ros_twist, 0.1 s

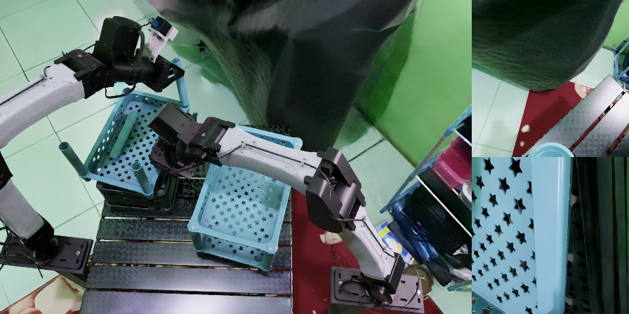R 199 136 139, 10 57 -82, -14 -80 -58, 12. L 400 119 243, 54 -58 -61, -60 -77 20, 21. Camera -216 -87 984, 48 5 -88, 11 -99 0

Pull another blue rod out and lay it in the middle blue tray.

right_twist: {linear: {x: 0.000, y: 0.000, z: 0.000}, angular: {x: 0.00, y: 0.00, z: 0.00}}
right_gripper: {position: 0.000}
left_twist: {linear: {x: -0.003, y: 0.001, z: -0.003}, angular: {x: -0.02, y: 0.02, z: 0.02}}
left_gripper: {position: 0.000}
